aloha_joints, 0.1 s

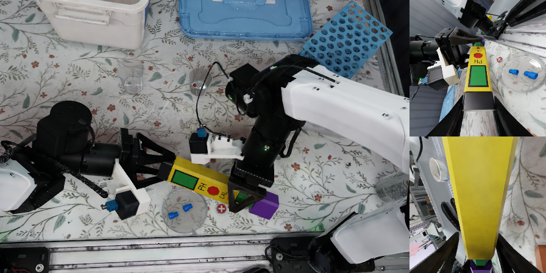R joints 33 94 56 -73 -32 -42, 109 -128 83, -56 27 -78, 74 -26 -62, 59. L joints -40 93 18 47 49 78, 163 0 87, -4 -95 -30, -54 27 -79, 44. Camera -1 3 694, 34 -12 -93, -4 -99 11
[-0.705, 1.621, 0.317, 0.824, 0.853, 1.354, 0.47, 0.569, 1.635, 0.970, -1.277, -0.550, -0.728, 0.64]

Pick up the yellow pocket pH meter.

[-0.705, 1.621, 0.317, 0.824, 0.853, 1.354, 0.00, 0.573, 1.633, 0.961, -1.244, -0.561, -0.708, 0.64]
